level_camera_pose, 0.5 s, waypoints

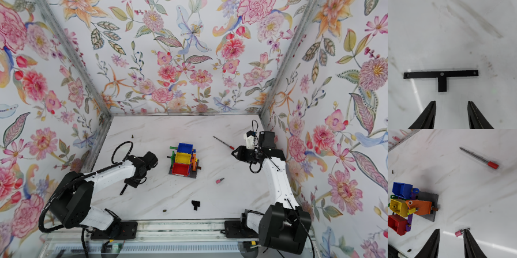R 213 713 422, -44 75 50, 86 50 1, 31. L -324 835 351, -46 86 23, 34 -6 94, 41. Camera 901, 0 77 64, 100 0 0
R553678356456575550586550501031 L419709338454586523534494594041

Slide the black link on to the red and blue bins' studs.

L417713334453587516531500595042
